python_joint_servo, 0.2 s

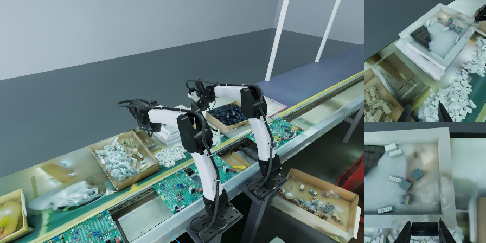R joints 0 121 105 -39 -3 -1, 549 -149 140, 57 6 -82, 5 -100 -4, 33. L joints 11 113 98 -43 39 45, 497 150 187, 53 -52 -67, -71 -71 0, 33. Camera -310 550 824, 67 -48 -56, -58 -82 0
right.servo_j([-0.003, 2.119, 1.832, -0.679, -0.052, -0.021])
right.gripper.move(0.033)
left.servo_j([0.196, 1.978, 1.710, -0.750, 0.673, 0.779])
left.gripper.move(0.033)

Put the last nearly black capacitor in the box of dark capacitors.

right.servo_j([-0.010, 2.065, 1.818, -0.665, -0.059, -0.026])
right.gripper.move(0.027)
left.gripper.move(0.032)
